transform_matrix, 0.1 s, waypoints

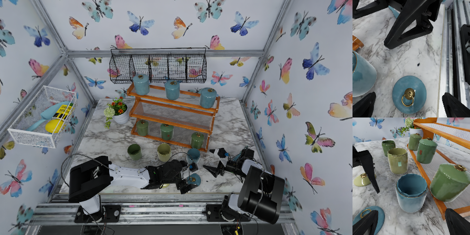R 227 -233 102, 46 85 -27, 88 -47 3, 89. L 147 -142 73, 20 -79 -59, -97 -24 0, 88. Camera -122 -59 872, 63 -1 -78, -1 -100 0
right matrix: 0.095 0.883 0.459 0.227 0.251 -0.467 0.848 -0.233 0.963 0.034 -0.266 0.102; gripper: 0.089
left matrix: 0.143 -0.970 0.198 0.147 -0.567 -0.244 -0.786 -0.142 0.811 0.000 -0.585 0.073; gripper: 0.088

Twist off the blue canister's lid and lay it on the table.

right matrix: 0.125 0.884 0.450 0.223 0.204 -0.467 0.861 -0.230 0.971 -0.016 -0.239 0.110
left matrix: 0.155 -0.968 0.197 0.145 -0.580 -0.250 -0.775 -0.134 0.799 0.006 -0.601 0.080; gripper: 0.089
